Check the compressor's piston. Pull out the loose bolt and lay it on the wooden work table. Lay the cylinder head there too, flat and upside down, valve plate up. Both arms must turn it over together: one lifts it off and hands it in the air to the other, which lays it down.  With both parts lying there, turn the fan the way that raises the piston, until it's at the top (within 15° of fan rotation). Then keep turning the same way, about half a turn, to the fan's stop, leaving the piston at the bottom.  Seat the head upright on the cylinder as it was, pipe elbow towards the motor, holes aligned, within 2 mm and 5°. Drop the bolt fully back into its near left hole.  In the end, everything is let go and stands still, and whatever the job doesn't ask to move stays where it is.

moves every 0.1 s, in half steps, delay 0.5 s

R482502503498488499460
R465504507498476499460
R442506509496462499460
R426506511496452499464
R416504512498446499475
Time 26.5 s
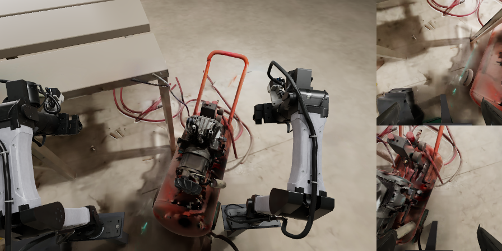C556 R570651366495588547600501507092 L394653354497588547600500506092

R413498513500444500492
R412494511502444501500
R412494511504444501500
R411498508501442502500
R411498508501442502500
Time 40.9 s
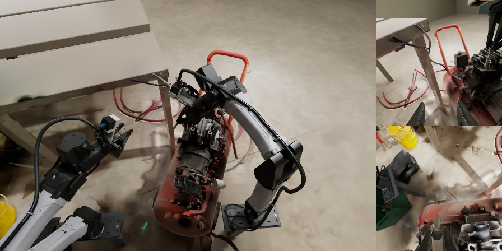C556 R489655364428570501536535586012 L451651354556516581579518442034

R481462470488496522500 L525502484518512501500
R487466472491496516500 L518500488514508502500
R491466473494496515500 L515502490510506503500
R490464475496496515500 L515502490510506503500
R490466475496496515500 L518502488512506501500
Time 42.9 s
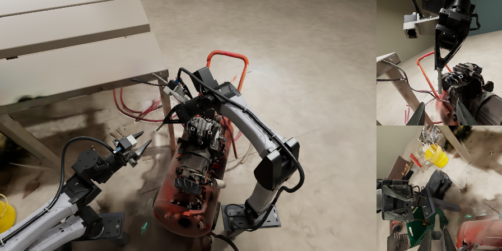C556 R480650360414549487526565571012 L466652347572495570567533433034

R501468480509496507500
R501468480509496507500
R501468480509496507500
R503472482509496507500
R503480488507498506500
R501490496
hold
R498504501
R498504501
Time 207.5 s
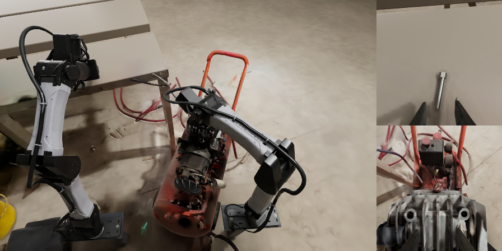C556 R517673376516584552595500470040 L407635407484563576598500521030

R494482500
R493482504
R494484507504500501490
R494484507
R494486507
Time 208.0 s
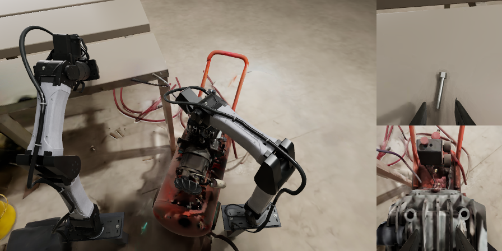C556 R518673376517584551595499470040 L407635407484563576598500521030

R494488507
R495488505
R495490505
R495490505
R495492505
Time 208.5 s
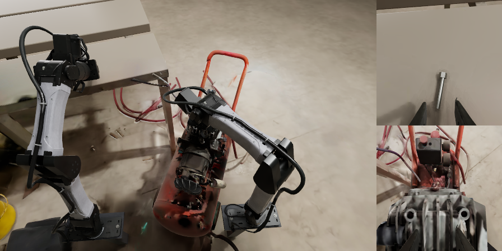C556 R517673376518584551595498470040 L407635407484563576598500521030

R495492505504500501490
R495494505
R494494507
R496494507502498501490
R494496507
R494496507
R494496507
R494496507
R494496507
R495496505
R497496503
R497496503
R497496503
R497496503
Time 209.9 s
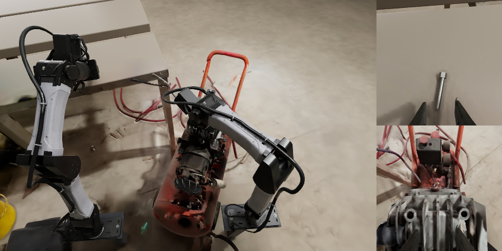C556 R517673376518584551595498469040 L407635407484563576598500521030

R497496503
R497496503
R498496501
R498496501
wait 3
R498498501
hold
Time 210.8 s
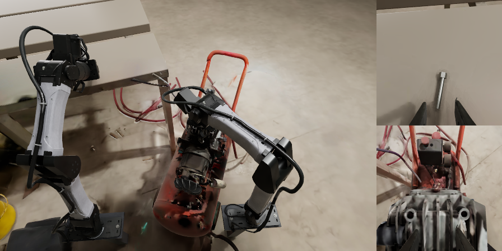C556 R517673376518584551595498470040 L407635407484563576598500521030

hold
hold
hold
hold
hold
hold
R499498498
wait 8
R501506498498502499490
R501510496494500498490
R501514496494500498490
R501514496494500498514
R503512497494500498500
R503512497495500496500
R505522491491500495490
R505528489489500495489
R505530489488500497494
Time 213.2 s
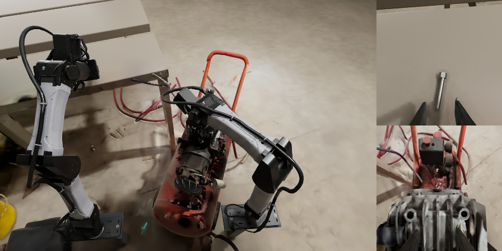C556 R516673376517584551596499470040 L407635407484563576598500521030

R503530488488500497500
R505530489489500495500
R505530489488498497500
R503530488488498497510
R504530487488498497510
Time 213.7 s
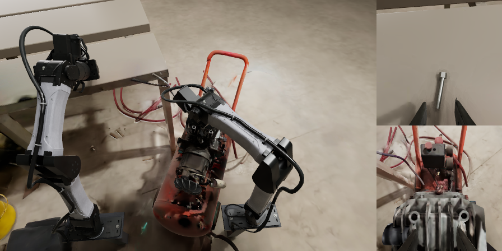C556 R516671377517583553595500470042 L407635407484563576598500521030

R504530487488498497505
R504530487488498497500
R504530487488498497500
R504530487488498497500
R505524491490500497500
R504516495495500496500
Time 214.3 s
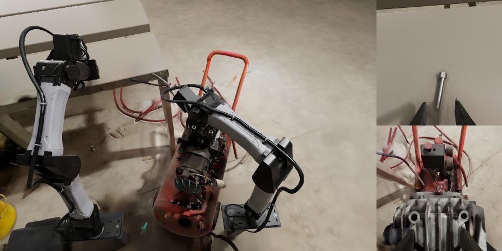C556 R516671377517583554595500470051 L407635407484563576598500521030

R503512497
R505512497
R505512497
R505512497
R505512497
R505512497
R505512497
R503512497
R503510497
R502506499
R502506499
R502504499
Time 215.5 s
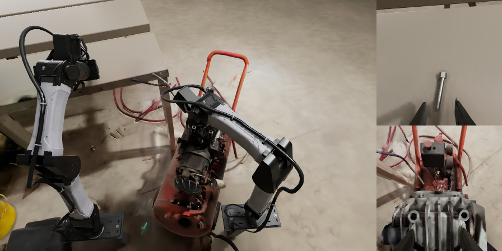C556 R516672377517583553595500470051 L407635407484563576598500521030

R502504499
R502504499
R502504499
R502504499
R501504498
R500504500
R500504500
R500504500
R500504500
R500504500
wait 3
L498504506500506500500
L497508510500510500500
L497512512500514500500
L499516512499518502500
L503512511499522502500
L504506507499522502500
L508498502502518501500
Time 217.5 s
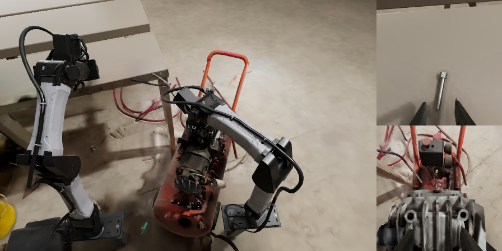C556 R516673376518584552595498470051 L406635407483562576598500521030

L510500501502514501500
L511506499498510499500
L507504496498508499500
L505500495500506500500
L505506495498506499500
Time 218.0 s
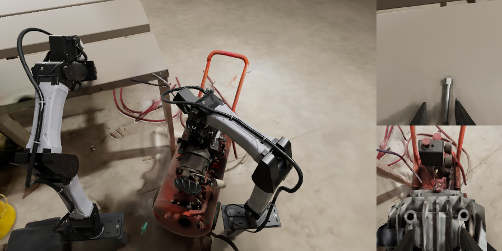C556 R516673376518584552595498470051 L404638410489563577599501514030

L505512495496506499500
L505506497
L505512497496506499500
L505518497494506500500
L505518497494504500500
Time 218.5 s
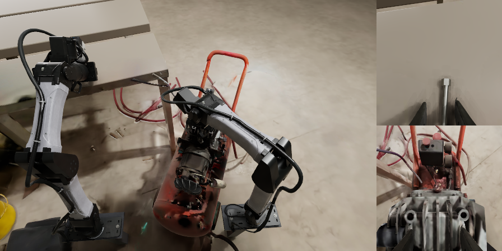C556 R516673376518584552595498470051 L405640410490564576599501511030

L505524497494504500500
L505530497492504500500
L500500500500500500500
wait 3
L502500501500502500494
L502500501500502500494
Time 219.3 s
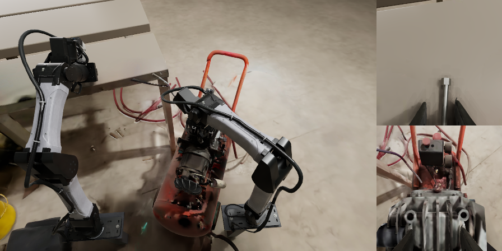C556 R516673376518584552595498470051 L405640410491564576599501511030

L502500501500502500488
L502500501500500500488
L502500501500500500489
L502500501500500500492
L502500501500502500494
L502502501500502500495
L502500501500502500495
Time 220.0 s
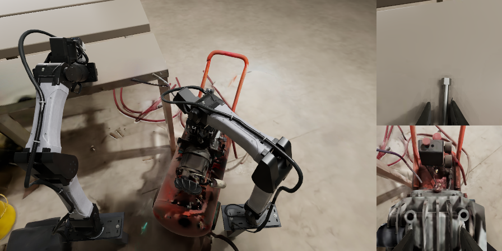C556 R516673376518584552595498470051 L405640410491564576599501511015

L502502501500500500495
L502502501500500500504
hold
hold
hold
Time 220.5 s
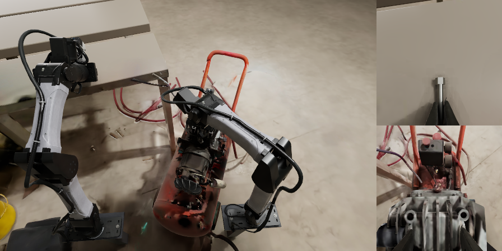C556 R516673376518584552595498470051 L405640410491564576599501511006

hold
R500490500501500502505 L506486493
R500480500505500505505 L508470488500504500500
R501464498508500508500 L527452476506510500500
R499446498511500513500 L546440477516516500500
R497434495514498516500 L565452466518524503500
R493422494515494521500 L580450452524530503500
R494424492516494519500 L575458446524530504500
R488428490511486520500 L573474446522532504500
R484436489507478519500 L576492449519532505500
R482440489505474518500 L573504454517532507500
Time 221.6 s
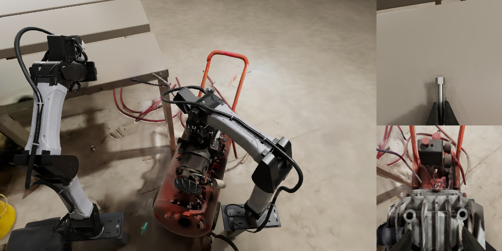C556 R516671376517584552595499470056 L409635407494562578600501507006

R477440487504468522500 L575510452517532507500
R472440488504464524500 L574512450519532505500
R474442491504464524500 L568512450517530505500
R472442490506462524500 L566516450519530505500
R470442488506458524500 L568520448521532506500
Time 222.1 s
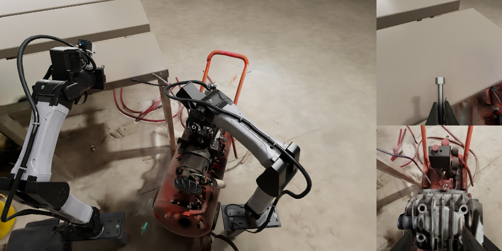C556 R514664375506583555597509476056 L424630397509548587599503488006

R475444487506462522500 L563522453517528507500
R473444484506460524500 L563526451517530507500
R471442486506458524500 L564526449519530505500
R473442486508460525500 L559530450517528507500
R471442484508460525500 L560530448519528505500
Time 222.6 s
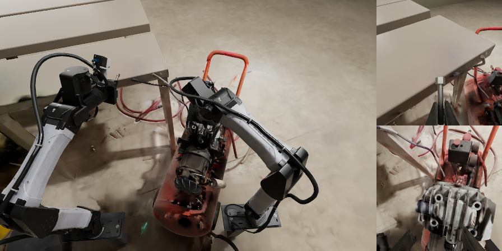C556 R509660373487585551598519494056 L438633389524535590596507471006

R472442482510458525500 L562530447521530506500
R474442482510460525500 L559532446519528505500
R472440480511460526500 L557534443519528505500
R473438478511460528500 L558534439521528506500
R474438480511462526500 L553534442521528506500
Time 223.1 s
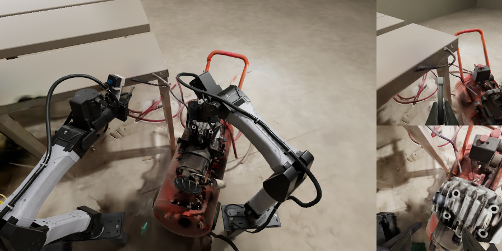C556 R506657371469584544595529513056 L450638380539524589589513457006

R475438479511462526495 L552534440521528506500
R473438478513460528495 L553534436523528506500
R477444479511462526500 L548532439521526506500
R475446477513458528494 L543530441519524505500
R471446476512456530494 L538526446519522505500
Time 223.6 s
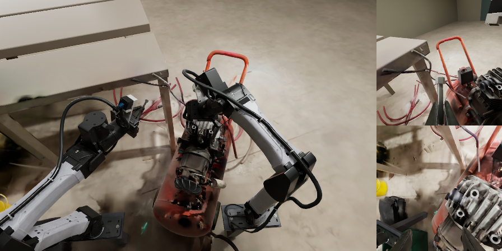C556 R502655369452581534587539530056 L462645369555511583580521444006

R477450479511462526500 L530520459515518504500
R473452476511460528493 L517512476509512505500
R471454476510456530493 L508504488505506504500
R470458473509452534491 L505500491503504503500
R470460473509452534494 L505500491503504503500
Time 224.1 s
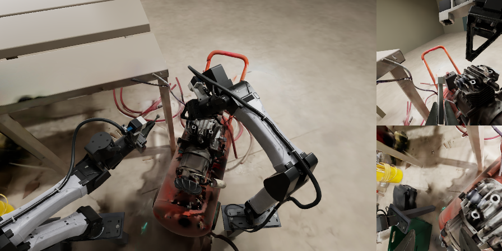C556 R498651366437574523574549546046 L471650357567501574570530435006

R475462477509460527500 L505500491
R479464478510464525500 L506502493
R483464481510468525500 L506502493
R483464481509468527500 L506502493
R486466482508474523500 L506502493
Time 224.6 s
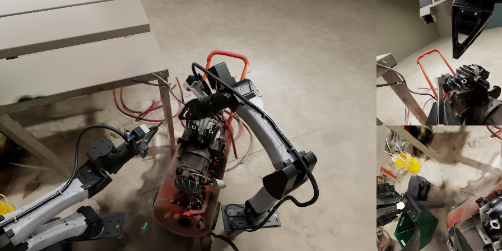C556 R495647363423564507554558560035 L473651355570499572568532434006

R486468482508474523500 L506502493
R488466482510474524500 L506502493
R489468487509478521500 L504502495
R494470492508484517500 L501502496
R497472495508490515500
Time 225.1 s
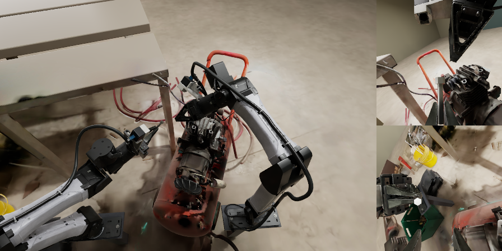C556 R491646360417556494537563568035 L473651355570499572568533434006

R499472496509492513500
R499474496507494512500
R501474498508494510500
R501476498508496510500
R501476498508496510500
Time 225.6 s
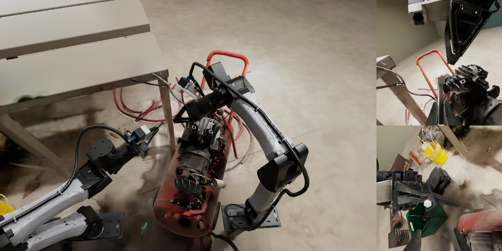C556 R490645358415551486527565571035 L473651354571499571567534434006

R501476498508496510500
R501476498508496510500
R501476498508496510500
R501476498508496510500
R501476498508496510500
R501478496506496508500
R501482496505496505500
R501484496505498504500
R501486498
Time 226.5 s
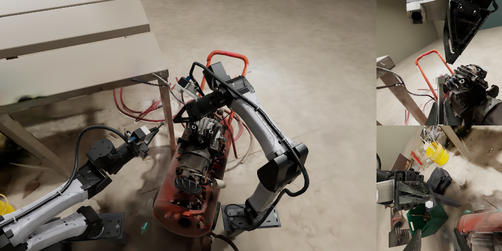C556 R489645358414549486525565572035 L474652354571499570566534433006

R501490498
R501490498
R501490498
R501490498
R501490498
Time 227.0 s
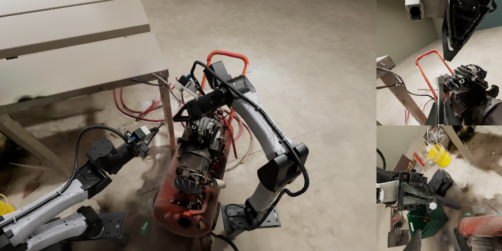C556 R489643358413547485523564573035 L474652354571499570566534433006

R501492498
R501494498
R501494496
R501494496
R485502494
R471510492
R475514491
R474528480491500495495
R474530482491502493495
R472530482491502493500
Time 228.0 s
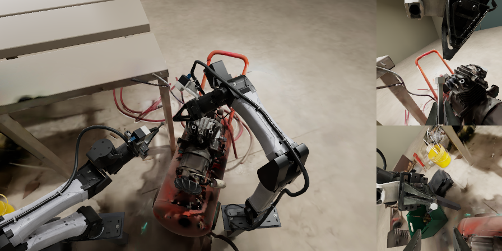C556 R489642359413546486522563574035 L474652354571499570566534433006

R476528483491502493500
R485524486491504493500
R487524486492504492500
R488524484494502492500
R483524485495502495500
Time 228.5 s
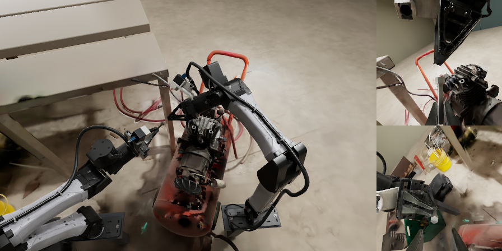C556 R483643359411544487519562576030 L474652354571499570566534433006

R485526486495502495500
R488526484493502494500
R490522485493502494500
R494518486495502495495
R495516486496502493495
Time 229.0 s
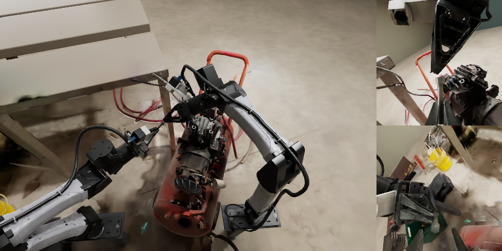C556 R480645358411544487520562576030 L474652354571499570566534433006

R497516487496502493500
R497516487495502495500
R499516487495502495500
R499516487495502495500
R499514487495502495500
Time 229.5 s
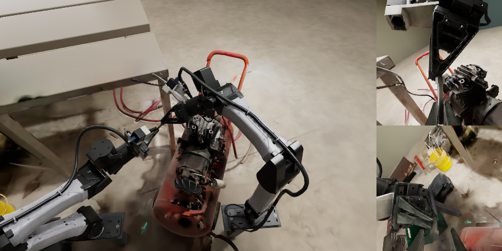C556 R479646358412545487520563575026 L474652354571499570566534433006

R499516487495502495500
R499514487497502495500
R499516487497500495500
R499514487497500495500
R497516487497500495500
R497516487495500495500
R499514487497500495500
R497514487497500495500
R497514487497500495500
R499516487497500495500
R497514487497500495500
R497516487497500495500
R497516487495500495500
R499516487497500495500
R499516487497500495500
R497516487497500495500
R497516487495500495500
R499516487495500495500
R497516487497500495500
R497514487497500495500
R497514487497500495500
R499516487497500495500
R499516487497500495500
R497516487497500495500
R497514487495500495500
R498514485495500495500
R498514485497500495500
R498514485497500495500
R498514485497500495500
R498514485497500495500
R498514485497500495500
R499510489
R499508496
R501506498
R501504498
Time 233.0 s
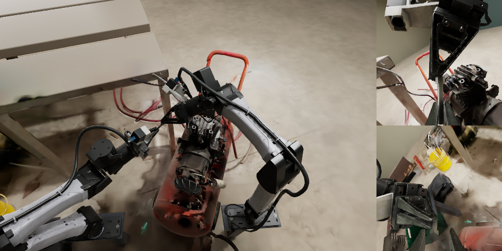C556 R479646358412545486521563575026 L474652354571499570566534433006

hold
hold
hold
R501502498498502499475
R501502498498502499475
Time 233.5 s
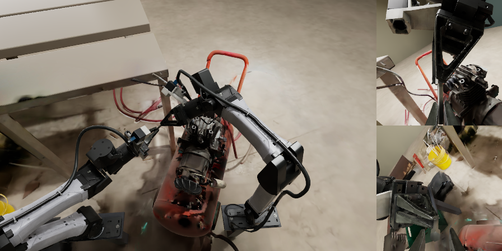C556 R478647356412546486522563575026 L474652354571499570566534433006

R499502502498502499491
R499502502498500499491
R499502502498500499491
hold
hold
hold
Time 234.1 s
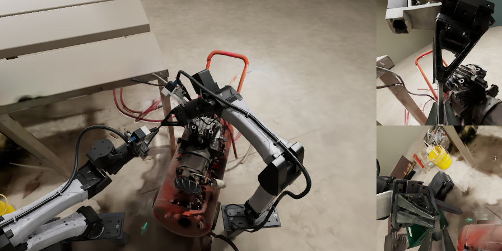C556 R478647356412546486522563574011 L474652354571500570566534433006

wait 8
L502500501500500500520
L502500501500500500520
L500500500500500500512
R499498504
R499498502
R499496502
R499496502
R499496502
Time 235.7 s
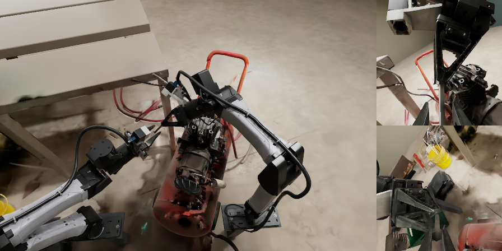C556 R478648356413547486522564573011 L474652354571500570566534433025

R499496502
R499496502
R499496502
R499496502
R499496502
R499496502
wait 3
R502498501 L487500488500500500507
R504496501 L474500474500500500507
R511492505502500499491 L460502458500500500512
R517488507503500497491 L453506454500500500509
R529494514511500491491 L455510459498500499511
R536500520518500486491 L462510465498502501507
R539514525528500481491 L481512480
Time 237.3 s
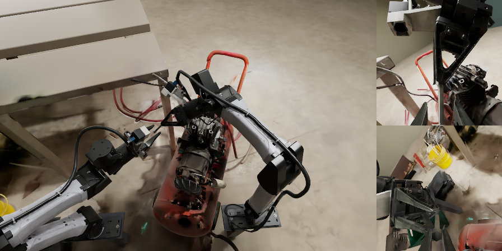C556 R478647356413546485522564574011 L472651352571499570566534433031

R540528528534500474491 L494514492
R541536530538500467491 L501516498
R545540533539498463491 L502520501495502503500
R548540536540498461491 L501518502
R552542537540496461491 L501518502
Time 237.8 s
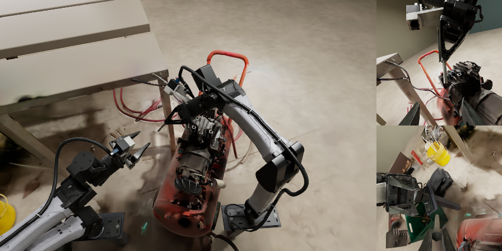C556 R483645357416552486525561576011 L463649343571496571567534434046

R554540538538496459491 L501516502
R558540539539494457491 L501516502
R559540541537494456491 L501516502
R559540541535494456491 L499514502
R547532534526496466491 L502514501
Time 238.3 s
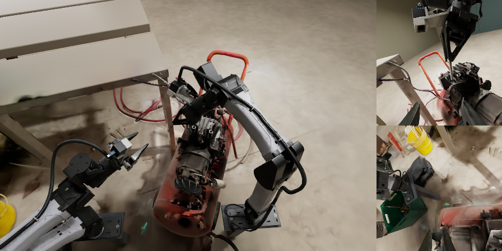C556 R489651359428569496532539586011 L463649343571496570567534434046

R543528531521496468491 L502514501
R541524526519496470491 L501514502
R539524525516496471491 L501514502
R537522523515498475491 L502514501
R529516516512498480491 L502514501
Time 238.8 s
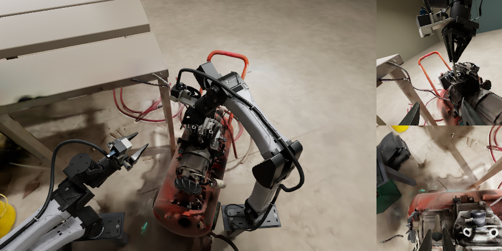C556 R497656365445583508534514593011 L463649343571496570567534434046

R527516514509498482491 L502514501
R527516514509498482491 L501514502
R529518514507498481491 L502514501
R528518512507500481491 L502514501
R524516511506500485491 L502514501
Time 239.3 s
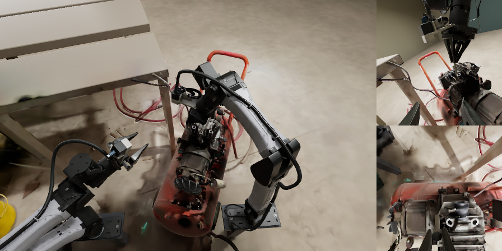C556 R501659368455588514532501595011 L463649343571496570567534434046

R523514508504500487491 L501514502
R519512505503500488491 L501514502
R517512505503502490491 L502514501
R515510504500502492491 L502512501
R516510502500502492491 L499512502
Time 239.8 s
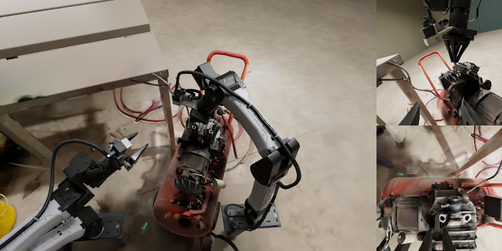C556 R503661370461590517530495595011 L463649343571496570567534434046

R514510502500502492491 L499510502
R514510502500502492491 L502512501
R514510502500502492491 L502510501
R514510502500502492491 L502510501
R514510502500502494491 L502510501
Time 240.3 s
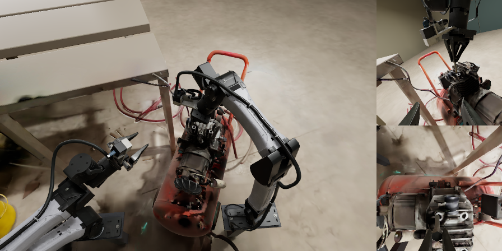C556 R504661370462591518530493595011 L463649343571496570567534434046

R514510502500502494491 L502510501
R514510502500502494491 L502510501
R514510502500502494491 L500510500
R514510502500502494491 L500510500
R512510501500500494491 L502508501
R511510499500500494491 L502506501
R507508498 L500506500
R507508498 L500506500
R505508497 L500506500
R505508497 L500504500
R505508497 L500504500
R505508497 L500504500
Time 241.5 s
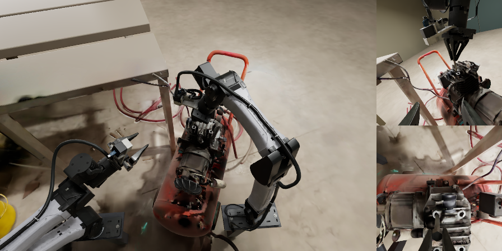C556 R505661371464591519530492595011 L463650343571497570567534434046

R503508497 L500504500
R503508497 L500504500
R503508497 L500504500
R503508497
R503508497
R503508497
R503504497
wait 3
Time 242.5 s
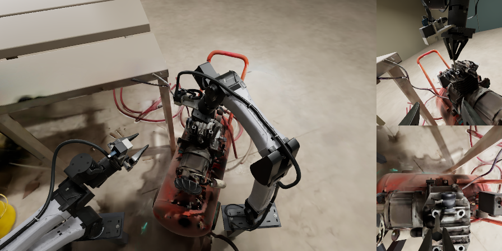C556 R505661371465592519530492595010 L463651343572498570566534433046

hold
R499506502
R499512504496500499491
R498514506
R496514507497500497491
R496516507
R496512507
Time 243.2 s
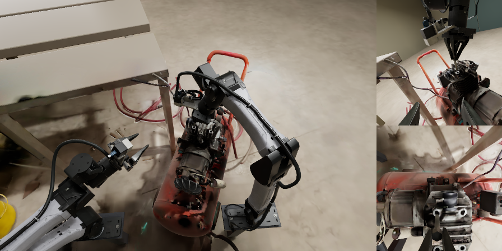C556 R506662370466592518530493595010 L463651343572498570566534433046

R496506505
R497504503
R495504503
R495502505
R495500505
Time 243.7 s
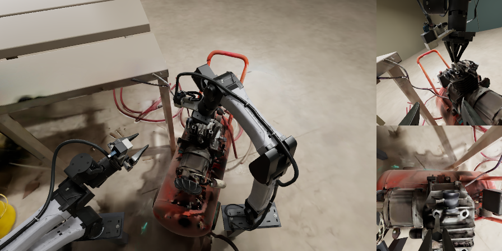C556 R506665371467593516530494595010 L463651343572498570566534433046

R496502505
R496500505
R495502505
R495502505
R495502505
R495502505
R495502505
R496502505
R497502503
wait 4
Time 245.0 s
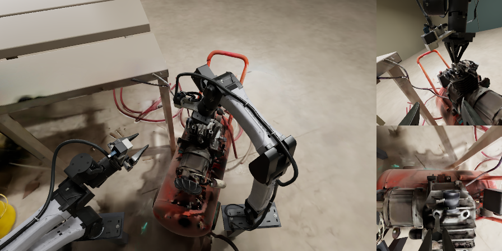C556 R506665371467593516530494595010 L463651343572498570566534433046

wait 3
R496500499
R496500499
R494500498
R496502499
R496502499
hold
hold
R498504499
R499504498
R499504498
R499504498
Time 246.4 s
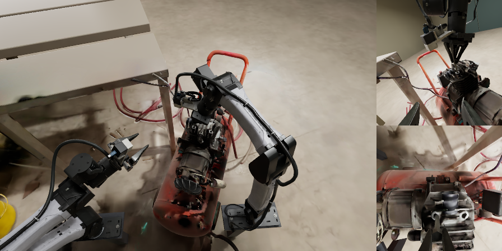C556 R505665371467593516530494595010 L463651343572498570566534433046

R499504498
R499504498
R499504498
R499504498
R499504498
R499496496500500500491
R498488491503500503491
R498482491
R499478489505500504491
R500476492505500504491
R500478492505500504491
R500480492
R500484494
R500486494503500503491
R499490496502500501491
R502490494
R500492494
R500492494500500500491
R502494494
